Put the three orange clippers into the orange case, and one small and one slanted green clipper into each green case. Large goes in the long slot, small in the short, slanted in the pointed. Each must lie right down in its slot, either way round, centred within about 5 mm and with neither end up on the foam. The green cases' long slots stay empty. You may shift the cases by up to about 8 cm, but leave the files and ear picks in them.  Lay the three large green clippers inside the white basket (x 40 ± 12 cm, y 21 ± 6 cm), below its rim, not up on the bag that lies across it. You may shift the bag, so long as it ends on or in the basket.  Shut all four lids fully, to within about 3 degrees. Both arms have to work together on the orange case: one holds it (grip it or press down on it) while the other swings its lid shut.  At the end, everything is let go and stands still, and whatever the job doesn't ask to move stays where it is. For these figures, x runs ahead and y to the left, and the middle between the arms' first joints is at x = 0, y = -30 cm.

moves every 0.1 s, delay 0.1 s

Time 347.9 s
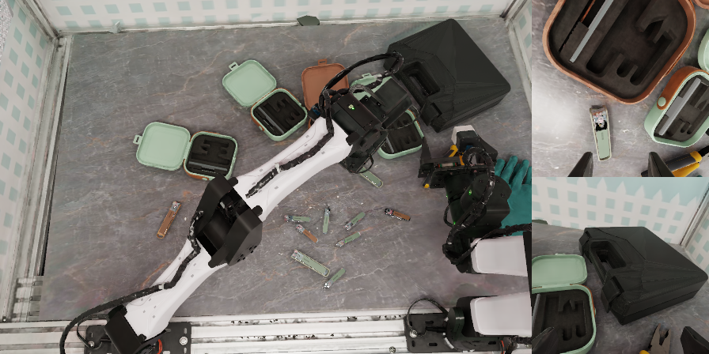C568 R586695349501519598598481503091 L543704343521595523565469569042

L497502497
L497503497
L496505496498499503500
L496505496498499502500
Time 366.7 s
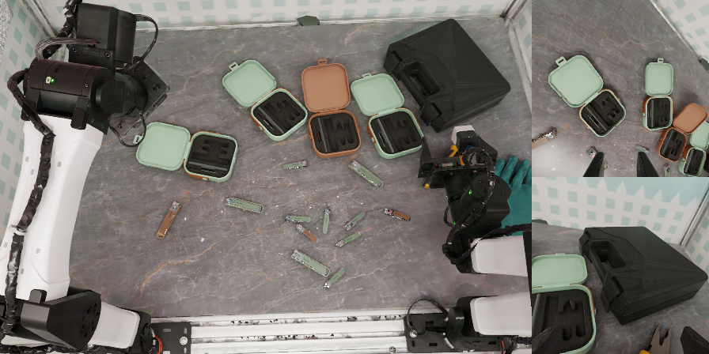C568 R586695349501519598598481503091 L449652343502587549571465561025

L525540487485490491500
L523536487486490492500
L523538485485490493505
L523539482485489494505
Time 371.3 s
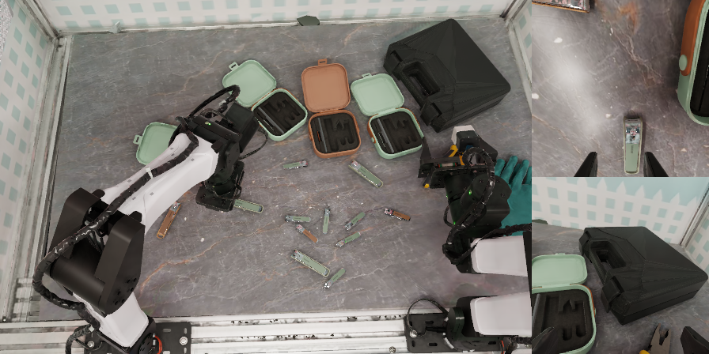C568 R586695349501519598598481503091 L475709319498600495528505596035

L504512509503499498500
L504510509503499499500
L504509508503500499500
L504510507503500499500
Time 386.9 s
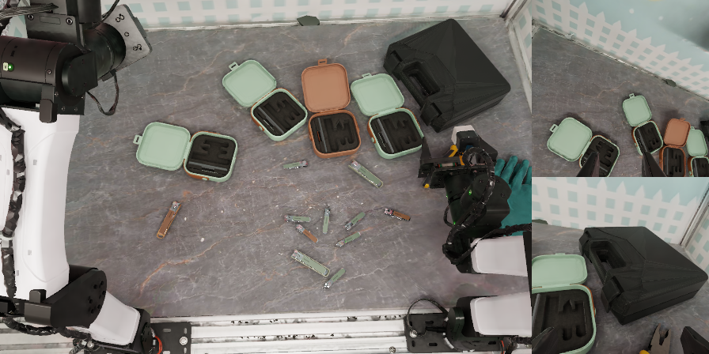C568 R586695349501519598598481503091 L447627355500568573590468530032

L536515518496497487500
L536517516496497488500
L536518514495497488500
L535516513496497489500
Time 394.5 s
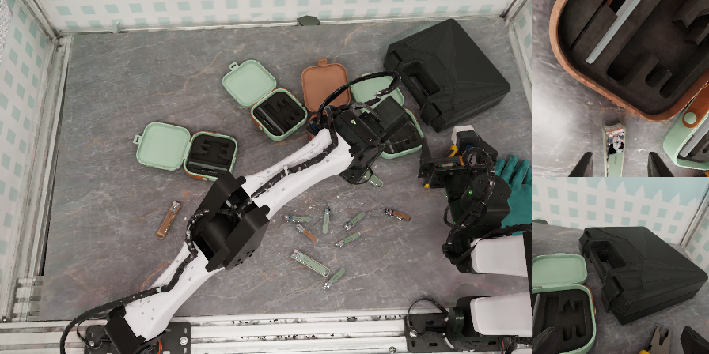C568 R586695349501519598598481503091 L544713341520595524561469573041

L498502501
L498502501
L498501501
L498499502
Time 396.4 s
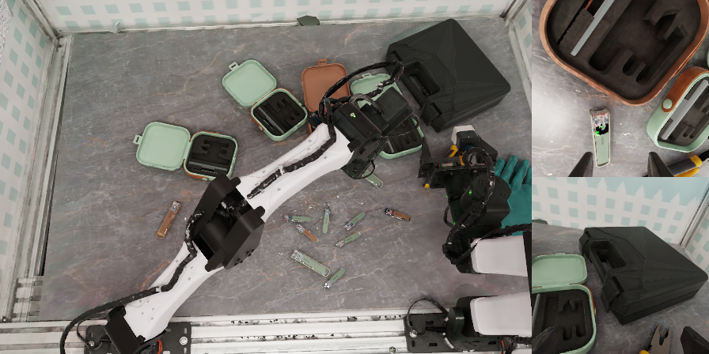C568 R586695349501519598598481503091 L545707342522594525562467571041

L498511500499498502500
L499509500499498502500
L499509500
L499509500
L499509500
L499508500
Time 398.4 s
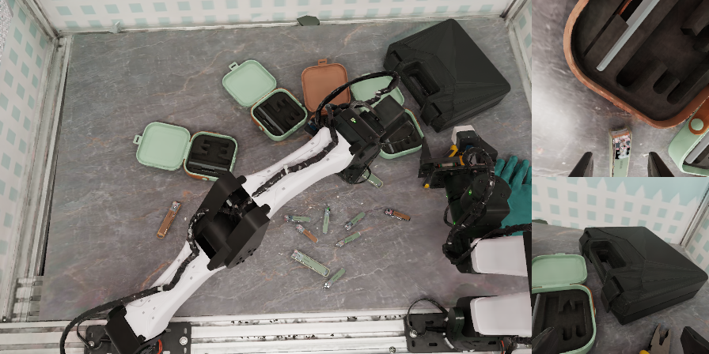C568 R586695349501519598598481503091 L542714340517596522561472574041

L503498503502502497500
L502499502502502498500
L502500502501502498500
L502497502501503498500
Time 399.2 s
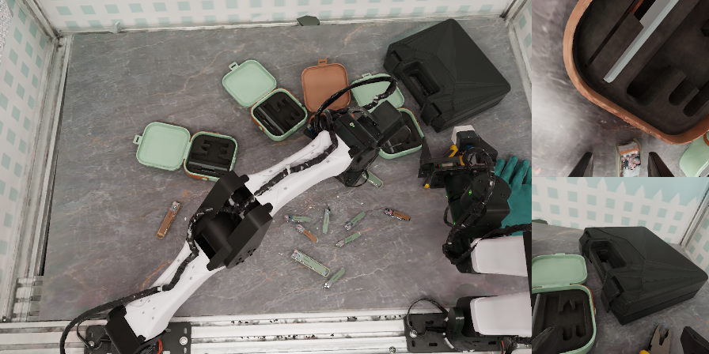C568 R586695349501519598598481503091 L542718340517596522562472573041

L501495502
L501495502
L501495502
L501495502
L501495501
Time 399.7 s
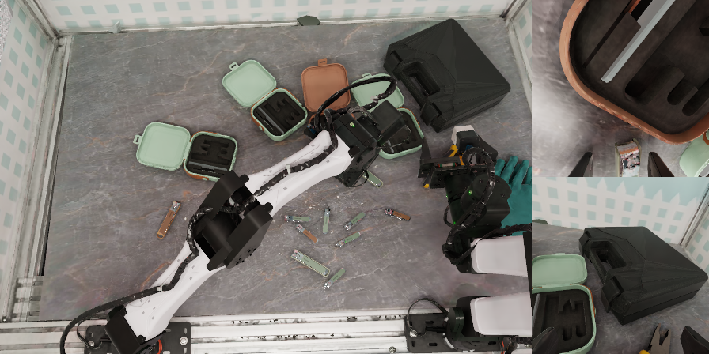C568 R586695349501519598598481503091 L542718340517596522563472573041

L501495501
L501495500
L501495500
L500495500
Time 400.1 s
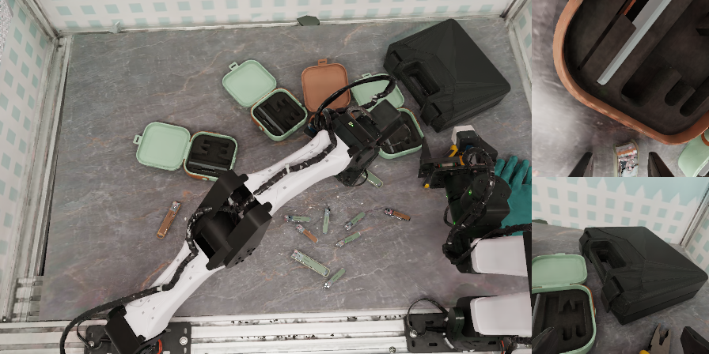C568 R586695349501519598598481503091 L542718341518596522563471572041

L500496500
L501496500
L500496500
L501496500
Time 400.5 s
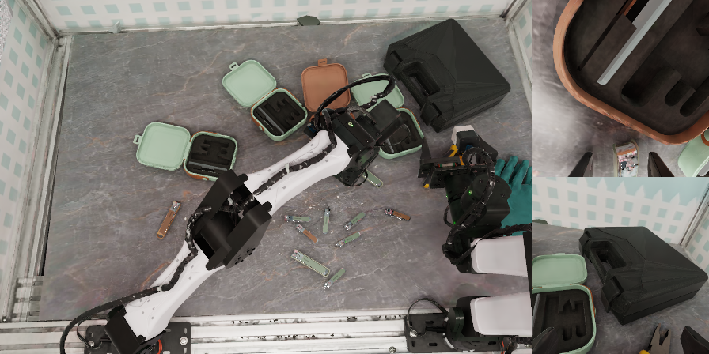C568 R586695349501519598598481503091 L542718341518596522563471572041

L500496500
L500496500
L500496500
L500498500
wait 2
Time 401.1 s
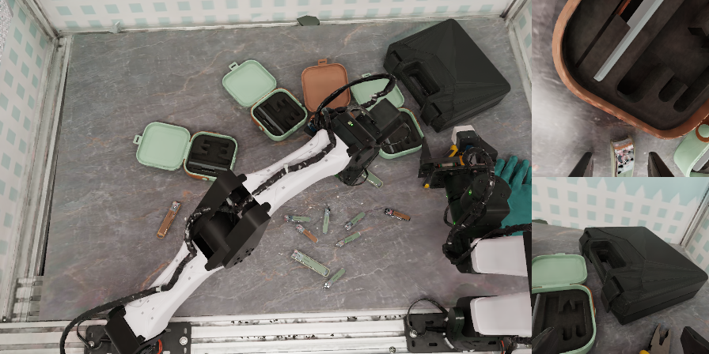C568 R586695349501519598598481503091 L543716341519596523563470572041

hold
L500502499500500500483
L501504498500500500483
L501504498500500500491
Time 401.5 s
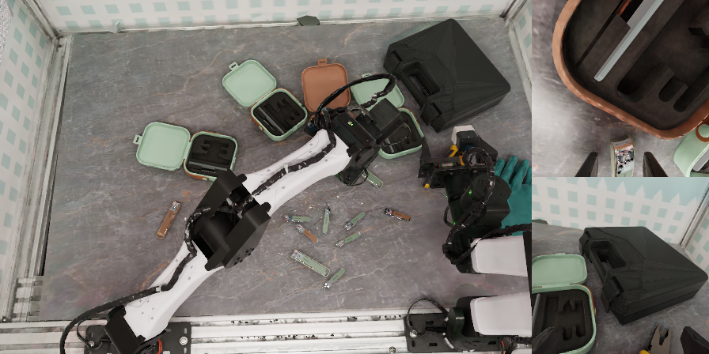C568 R586695349501519598598481503091 L542716341519596522563471572030

L501504498
L501504498500500500484
L501504498500500500484
L500505498499500501492
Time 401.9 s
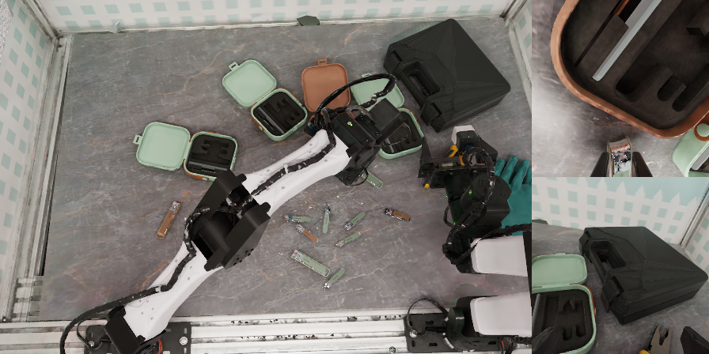C568 R586695349501519598598481503091 L543716341520595523563470572014

L499508497
L500503498
L500498498499500501500
L501485499500500500500
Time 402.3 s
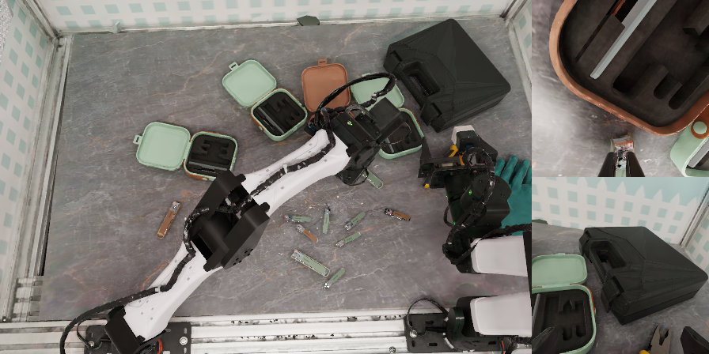C568 R586695349501519598598481503091 L543716341520595523562469572009

L503473500501500499500
L504475501
L502484500
L499496498
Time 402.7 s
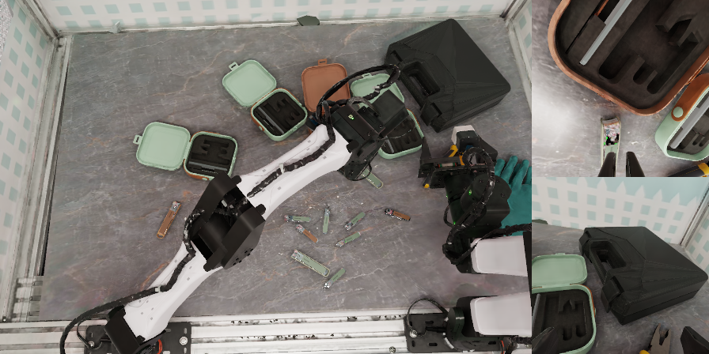C568 R586695349501519598598481503091 L543709342521595524562468571009

L499498498
L501497499
L502497500
L502497500
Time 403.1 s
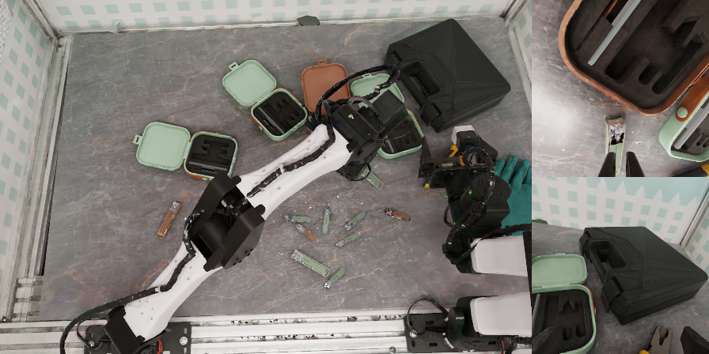C568 R586695349501519598598481503091 L542709341520595523563470572009

L502497501
L502498501
hold
hold
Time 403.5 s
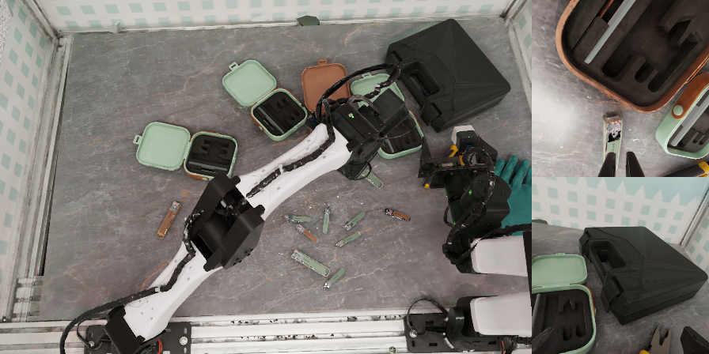C568 R586695349501519598598481503091 L543708341521595524562469572009

L500502500
L499503500
L499503500
L500504500500501500512
L501506499499502501512
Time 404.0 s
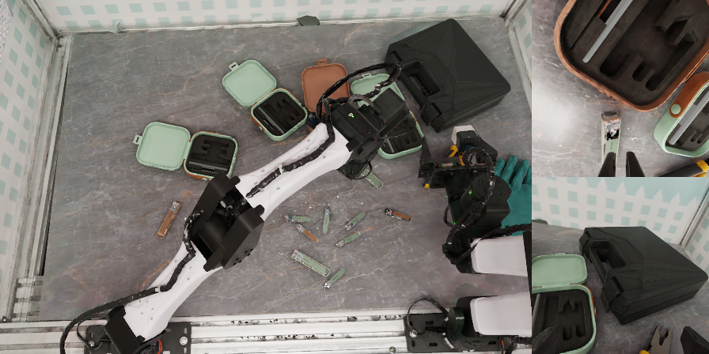C568 R586695349501519598598481503091 L543708341521595524562469572012

L503510499499502501518
L504514499499503502512
L503520499498503502506
L502526499498503502500
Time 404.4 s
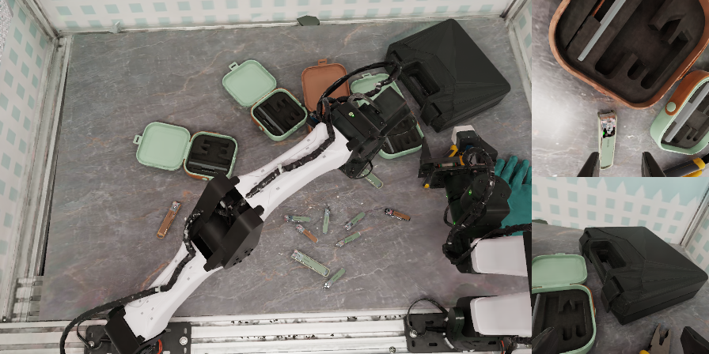C568 R586695349501519598598481503091 L544707342521595524562468571032

L501525497498502503500
L501525498498502502500
L501525498498502502500
L501527498498502502500
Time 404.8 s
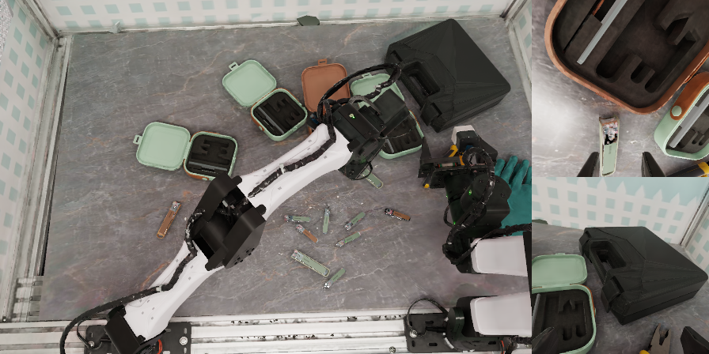C568 R586695349501519598598481503091 L544710342521595524563468571032

L501526498498502502500
L502525498
L502525498
L501524498498502502500
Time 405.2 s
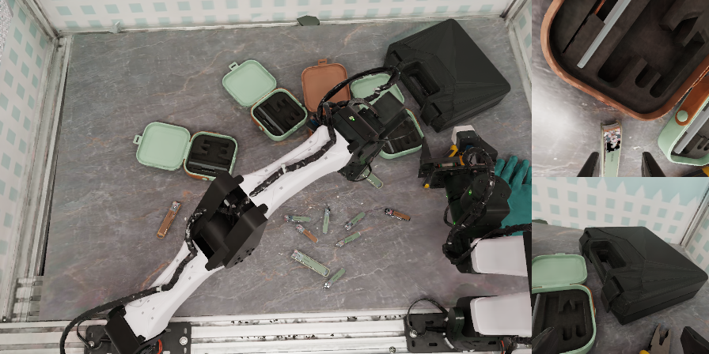C568 R586695349501519598598481503091 L544712342521595524563468571032

L500522497498502502500
L500521497498502502500
L500519497498502502500
L501517498
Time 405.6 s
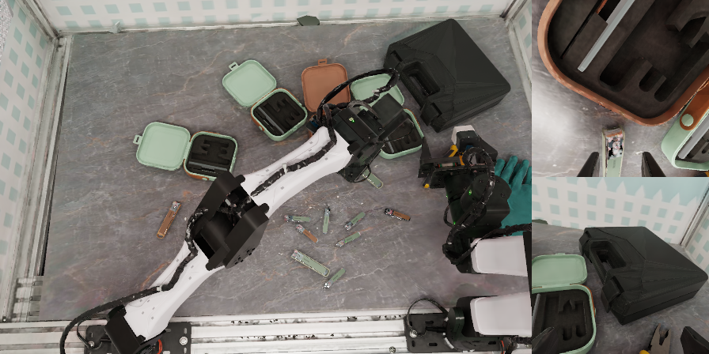C568 R586695349501519598598481503091 L544713342521595524563469571032

L501517498
L500516497
L500512497
L500505498
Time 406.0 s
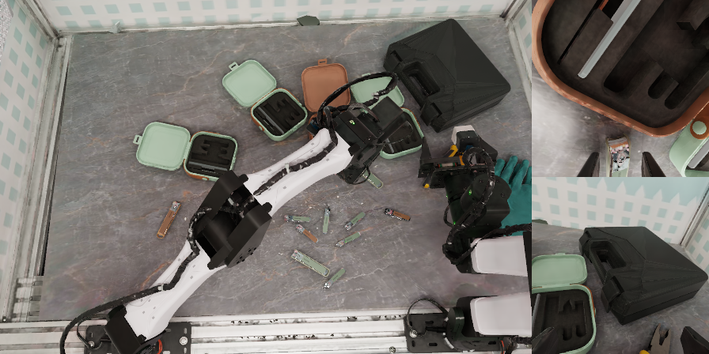C568 R586695349501519598598481503091 L544717341520595522564470571032

hold
hold
hold
hold
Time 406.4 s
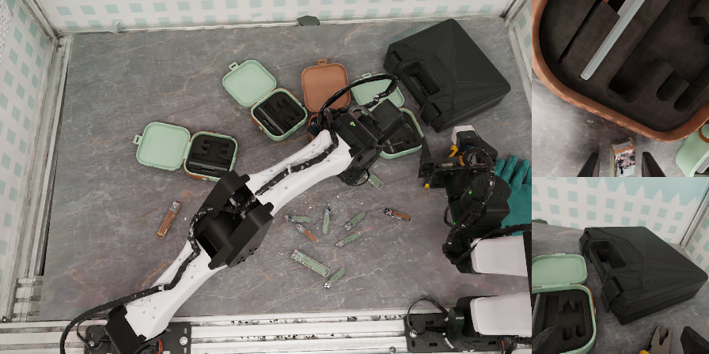C568 R586695349501519598598481503091 L544718341520596522565471570032

L500498501500500500477
L500497501500500499477
L500497501500500500488
L500498501500500500490
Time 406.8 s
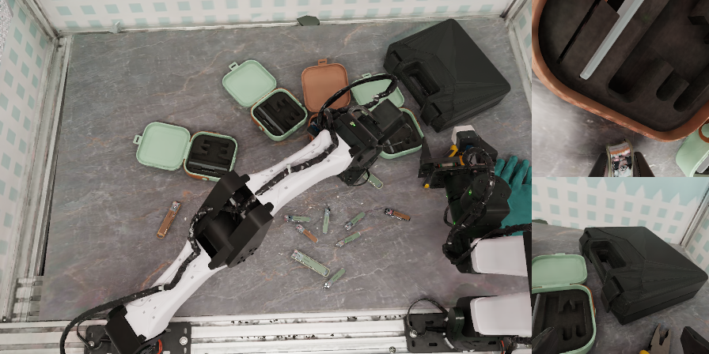C568 R586695349501519598598481503091 L544718341520596522565471570020

L500497501501500500490
L500497501500499500490
L500497501
L500497501
L500493501501499499490
L500490501
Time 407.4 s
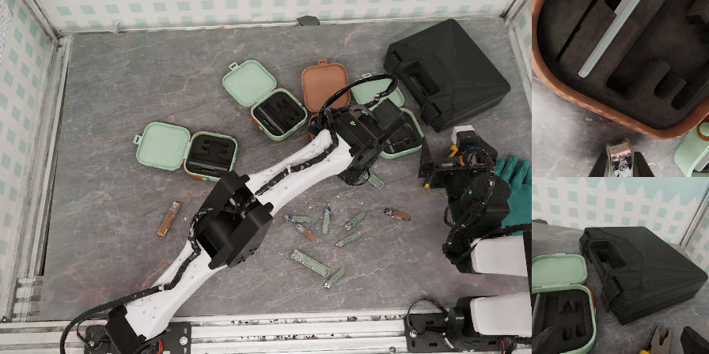C568 R586695349501519598598481503091 L544717341520596522565471570020

L500478501502499498490
L501464501503499497490
L501466502503500497490
L501470502503499497490
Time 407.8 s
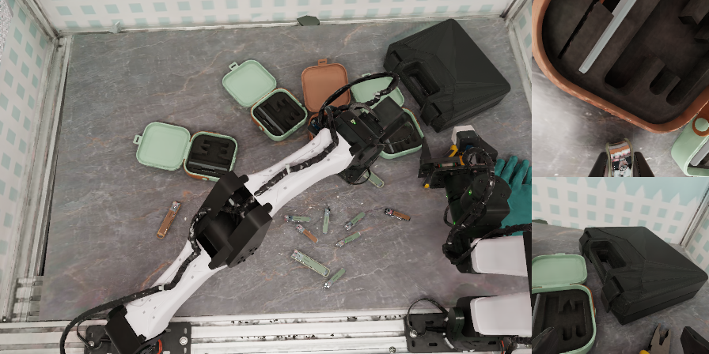C568 R586695349501519598598481503091 L544715341520595522565470570020

L499478500
L499481500
L500481501502499498490
L500480502502499497490
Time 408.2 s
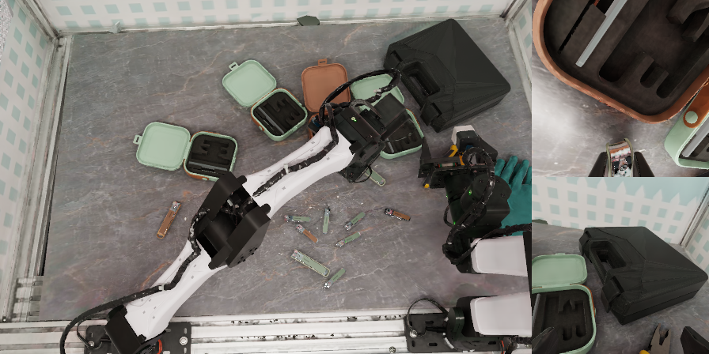C568 R586695349501519598598481503091 L544713341520596522565470570020

L501481502502499497490
L501483502502500497490
L501486502
L501493501
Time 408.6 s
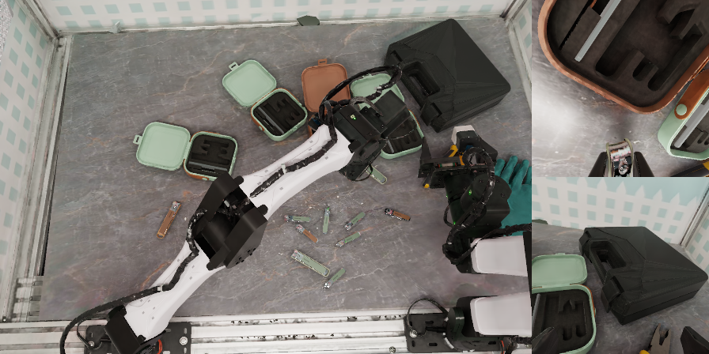C568 R586695349501519598598481503091 L544710341522595523564468570020

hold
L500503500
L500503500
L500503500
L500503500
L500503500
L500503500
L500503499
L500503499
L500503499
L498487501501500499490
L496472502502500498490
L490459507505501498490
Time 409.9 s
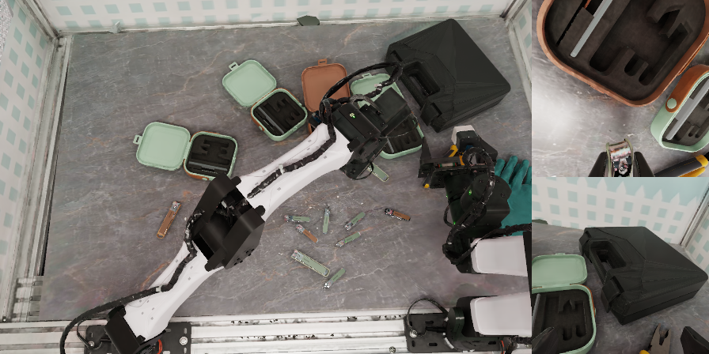C568 R586695349501519598598481503091 L545708341523594524564467569020

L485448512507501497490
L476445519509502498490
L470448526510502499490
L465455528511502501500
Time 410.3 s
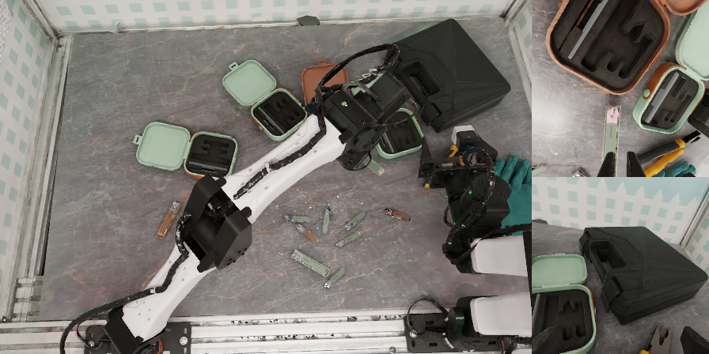C568 R586695349501519598598481503091 L541695344526592528564462567009

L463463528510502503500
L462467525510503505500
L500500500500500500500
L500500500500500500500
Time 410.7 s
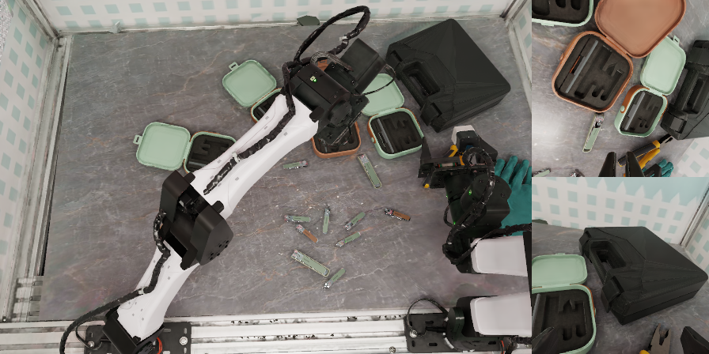C568 R586695349501519598598481503091 L532683352527589537563455563009

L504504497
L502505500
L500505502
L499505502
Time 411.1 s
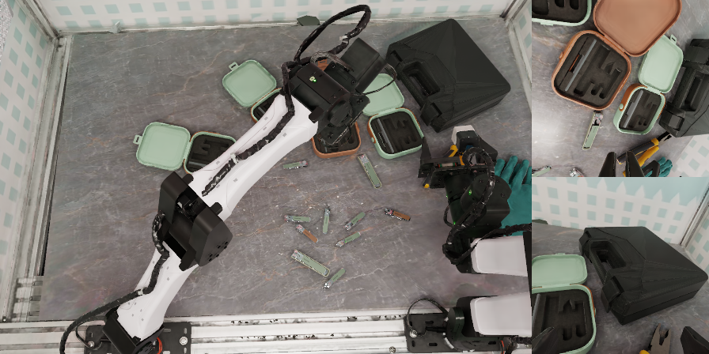C568 R586695349501519598598481503091 L533682351528589537564455563009

L500505502
L499505502
L499505502
L500506500500503501510
L500507497500507502510
L499509492501515504516
L499505487503521504510
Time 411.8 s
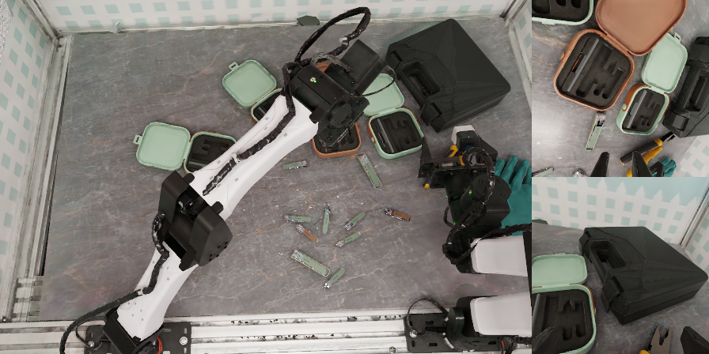C568 R586695349501519598598481503091 L532685350527590535566457561020

L498499484505526504515
L499490483508528502510
L501486483509529501506
L502489482509529501500
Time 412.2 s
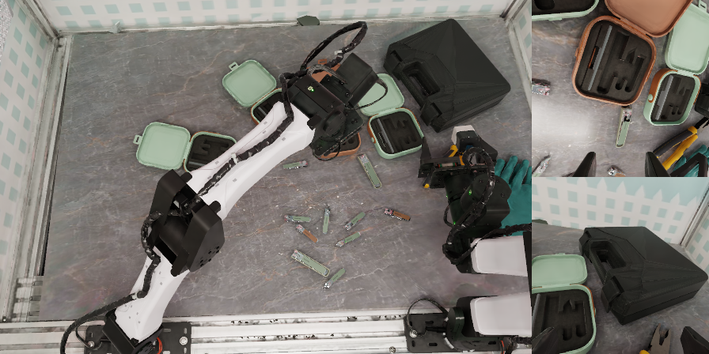C568 R586695349501519598598481503091 L530689345528592527581462546037

L503493481508530502500
L502496479507530503500
L502496478507530503500
L502496477507531503500
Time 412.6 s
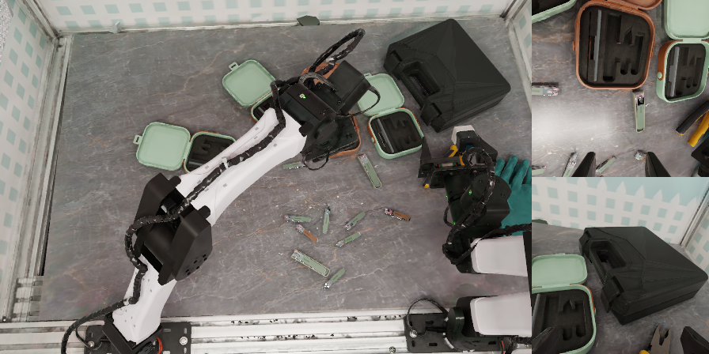C568 R586695349501519598598481503091 L528690340531592523591464522037

L502495476507531502500
L502495476507531502500
L501496476507531503500
L501496476507531503500
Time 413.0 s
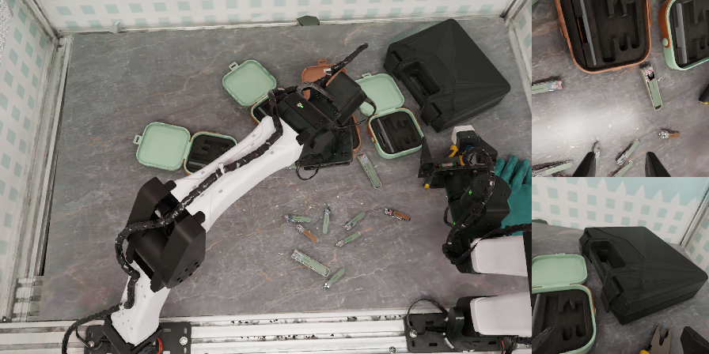C568 R586695349501519598598481503091 L527692335531593518595468499037

L501497475507531503500
L499498475506531503500
L498498475506530503500
L497498474505530504500
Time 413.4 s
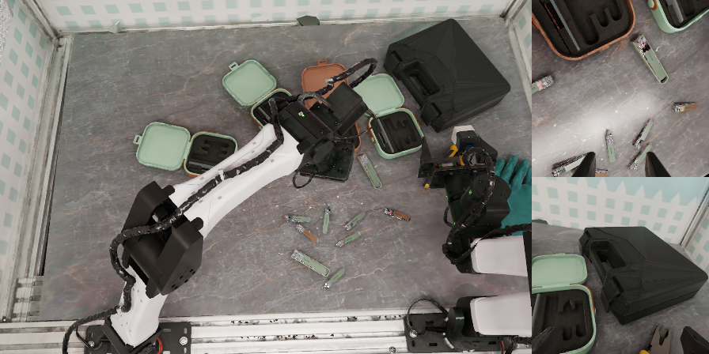C568 R586695349501519598598481503091 L527693328532594512591473468037

L496499473505530505500
L496500472505531505500
L495501471504531505500
L494500471504531505500
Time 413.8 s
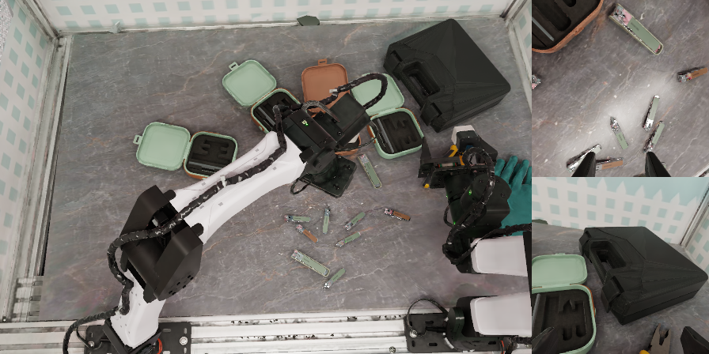C568 R586695349501519598598481503091 L527695323529595507580480444037

L494500472504530505500
L493500472504530505500
L493500472504530505500
L492501472504530505500
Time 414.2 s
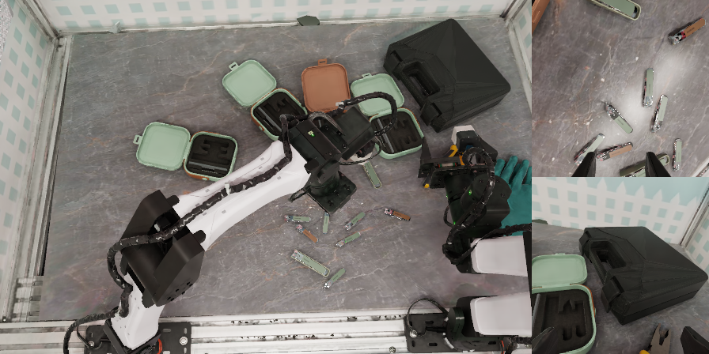C568 R586695349501519598598481503091 L526697316525597502563485424037

L492501473504530505500
L492501473504530505500
L492501474505530505500
L491501475505530505500
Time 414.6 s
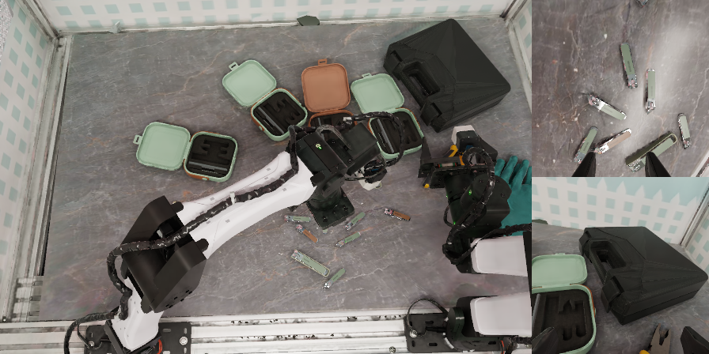C568 R586695349501519598598481503091 L526699309521598498540490409037

L490501475505529506500
L490501476505529506500
L490501476505529506500
L489501475504529506500
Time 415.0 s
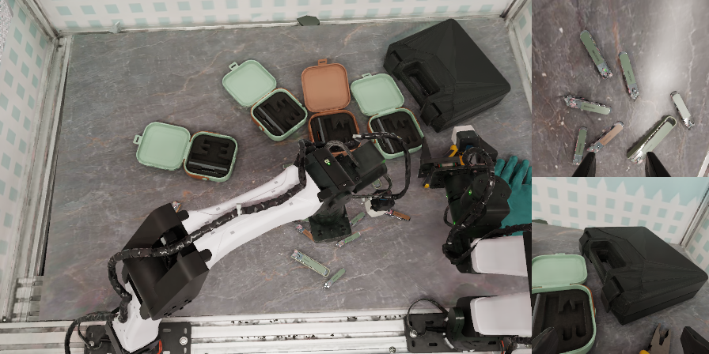C568 R586695349501519598598481503091 L525700303515599497514495401037

L489501475504529506500
L489501476504529506500
L489504476504529506500
L489506476504529506500
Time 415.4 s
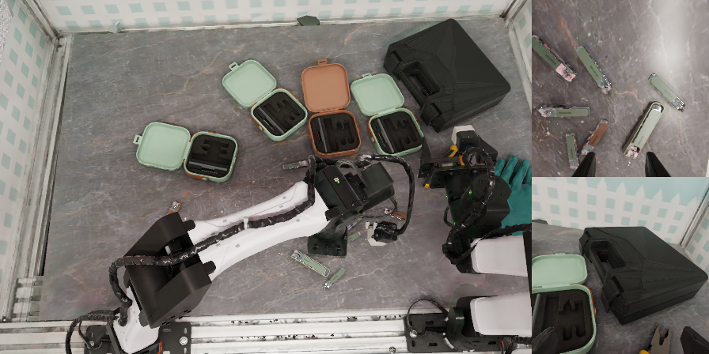C568 R586695349501519598598481503091 L524702296509600497487498401037

L489513478504529506500
L490518480505529506500
L493513487504521504500
L496513493503516502500
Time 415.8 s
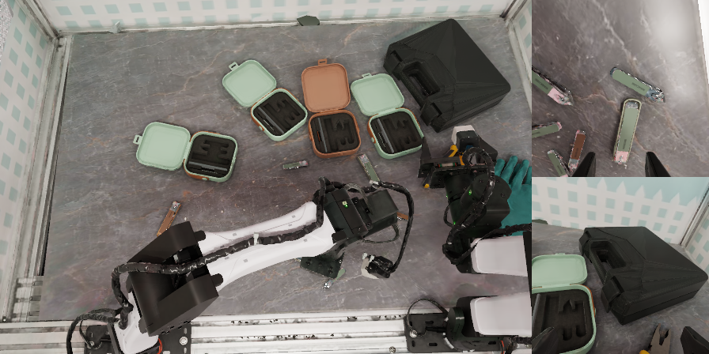C568 R586695349501519598598481503091 L522707289501600498461499408037

L499514496502512500500
L497518496502511501500
L498514496501508501500
L499512497501506501500
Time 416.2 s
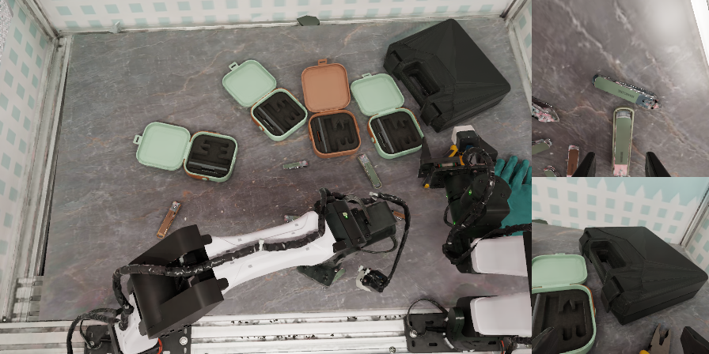C568 R586695349501519598598481503091 L522711288500600500452500413037

L500513497500504501500
L498516496500503502500
L496517495499503502500
L496518495499503503500
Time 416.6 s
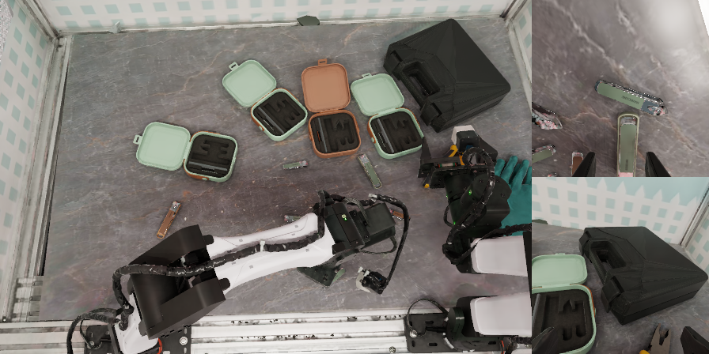C568 R586695349501519598598481503091 L523713289502600502450503414037

L496518495499502503500
L497518495499502503500
L496515495499502503500
L496512495499502503500
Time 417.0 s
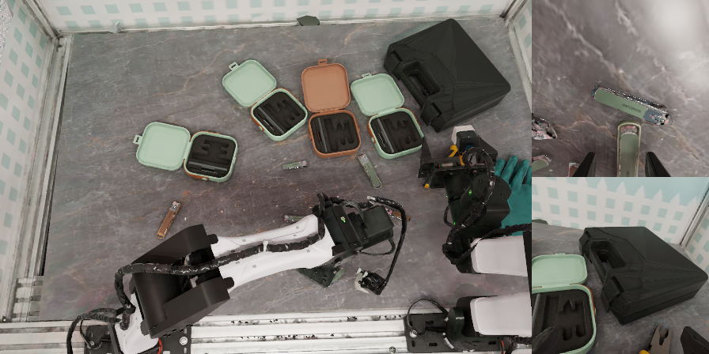C568 R586695349501519598598481503091 L523715289502600502449503414037

L495510495499502503500
L495510495499502503500
L494510495499502503500
L495508495499502503500
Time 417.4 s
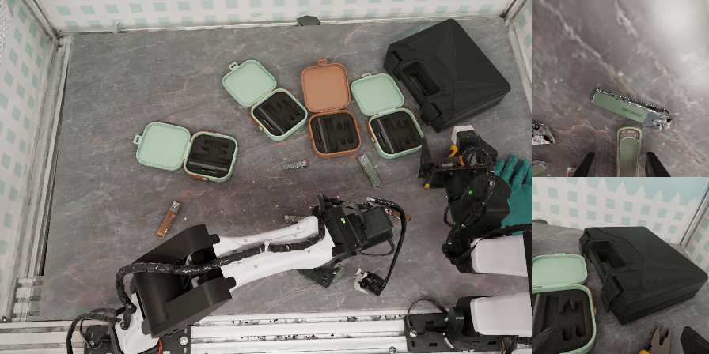C568 R586695349501519598598481503091 L522716289502600502449503414037

L497505497
L499502499
hold
hold
